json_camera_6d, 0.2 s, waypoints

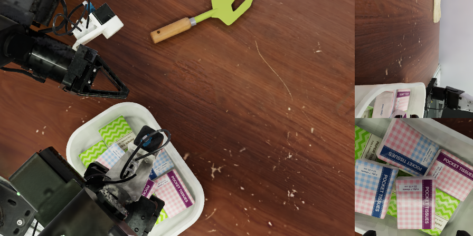R -74 113 616, 13 -2 99, 87 48 -10, 62. L -93 -44 663, 86 41 30, 33 0 -95, 5. Camera 760, 0 -21 -98
{"right": {"position": [-0.074, 0.113, 0.616], "rotation": [0.476, -0.876, -0.080, 0.871, 0.482, -0.099], "gripper": 0.062}, "left": {"position": [-0.093, -0.044, 0.663], "rotation": [0.385, -0.914, 0.128, 0.326, 0.005, -0.945], "gripper": 0.005}}

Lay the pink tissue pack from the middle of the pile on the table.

{"right": {"position": [-0.072, 0.116, 0.615], "rotation": [0.468, -0.880, -0.083, 0.872, 0.475, -0.118], "gripper": 0.062}, "left": {"position": [-0.093, -0.043, 0.663], "rotation": [0.390, -0.910, 0.141, 0.333, -0.004, -0.943], "gripper": 0.004}}
